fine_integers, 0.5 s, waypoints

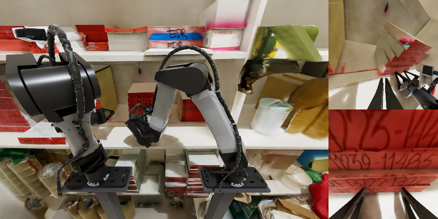R 297 79 31, 96 -5 -29, -5 -100 1, 74. L 257 263 124, 87 -45 -22, -33 -84 43, 6. Camera -249 2 430, 87 0 -49, 1 -100 0
29731,7862,3061,24941,-551,18546,7377,25686,26293,12367,20951,-265,14963,611

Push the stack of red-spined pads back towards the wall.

33260,7597,3981,24911,-1333,19058,7478,25676,26272,12371,20940,-258,14956,716
